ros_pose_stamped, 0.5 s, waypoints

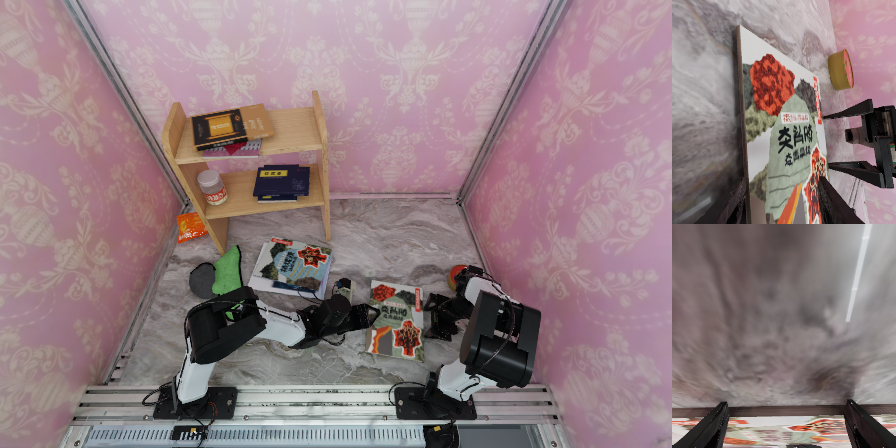R 211 -330 14, 6 38 -92, -99 17 1, 78. L 228 -158 36, 38 -79 -49, -18 -58 80, 54. Camera -123 -57 885, 64 0 -77, 0 -100 0
right_pose: {position: {x: 0.2109, y: -0.3302, z: 0.0140}, orientation: {x: -0.631, y: 0.751, z: 0.127, w: 0.146}}
right_gripper: {position: 0.0778}
left_pose: {position: {x: 0.2276, y: -0.1575, z: 0.0357}, orientation: {x: 0.862, y: 0.011, z: 0.212, w: 0.460}}
left_gripper: {position: 0.0536}

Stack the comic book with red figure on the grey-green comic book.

right_pose: {position: {x: 0.2060, y: -0.3205, z: 0.0031}, orientation: {x: -0.628, y: 0.750, z: 0.141, w: 0.151}}
left_pose: {position: {x: 0.2311, y: -0.1783, z: 0.0741}, orientation: {x: 0.816, y: -0.001, z: 0.017, w: 0.578}}
left_gripper: {position: 0.0482}
